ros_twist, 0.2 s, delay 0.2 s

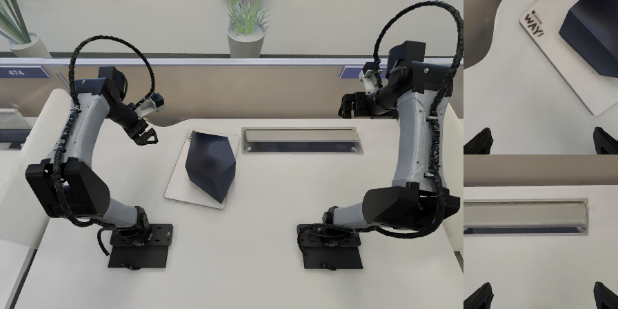R 280 -353 305, 45 0 -89, 0 -100 0, 93. L 287 288 205, 23 -24 -94, -77 -63 -3, 93. Camera -179 8 831, 52 0 -86, 0 -100 0

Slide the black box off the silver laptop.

right_twist: {linear: {x: 0.000, y: 0.000, z: 0.000}, angular: {x: 0.00, y: 0.00, z: 0.00}}
right_gripper: {position: 0.093}
left_twist: {linear: {x: 0.002, y: -0.050, z: -0.082}, angular: {x: -0.09, y: 0.03, z: -0.70}}
left_gripper: {position: 0.093}
